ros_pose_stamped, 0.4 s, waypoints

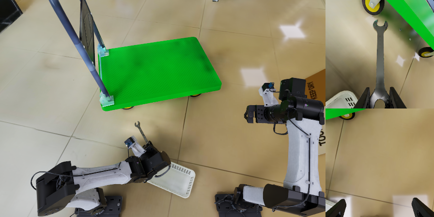R 280 -358 307, 45 1 -89, -3 -100 -3, 95. L 236 97 126, 84 2 -55, 39 -72 57, 30. Camera -98 38 931, 56 -2 -83, -2 -100 1
right_pose: {position: {x: 0.2797, y: -0.3584, z: 0.3071}, orientation: {x: -0.972, y: 0.015, z: -0.233, w: 0.009}}
right_gripper: {position: 0.0946}
left_pose: {position: {x: 0.2356, y: 0.0965, z: 0.1261}, orientation: {x: 0.814, y: 0.332, z: 0.445, w: 0.170}}
left_gripper: {position: 0.0297}

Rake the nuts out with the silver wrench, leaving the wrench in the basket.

left_pose: {position: {x: 0.2840, y: -0.0153, z: 0.1419}, orientation: {x: 0.684, y: 0.461, z: 0.420, w: 0.379}}
left_gripper: {position: 0.0000}
